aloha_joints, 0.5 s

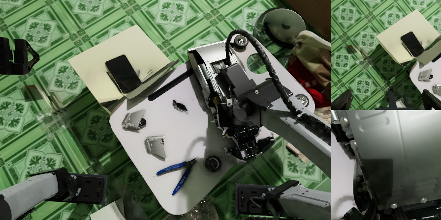R joints 32 87 54 -53 2 25, 224 -165 66, 8 1 -100, 12 -99 0, 25. L joints 14 77 98 -84 7 12, 274 345 310, 45 -1 -89, 0 -100 1, 93. Camera 52 0 746, 27 4 -96, 6 -100 -2
[0.242, 1.351, 1.711, -1.474, 0.121, 0.211, 1.00, 0.562, 1.513, 0.942, -0.927, 0.034, 0.437, 0.27]

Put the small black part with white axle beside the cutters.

[0.242, 1.351, 1.711, -1.474, 0.121, 0.211, 1.00, 0.576, 1.442, 1.077, -1.129, 0.032, 0.450, 0.23]
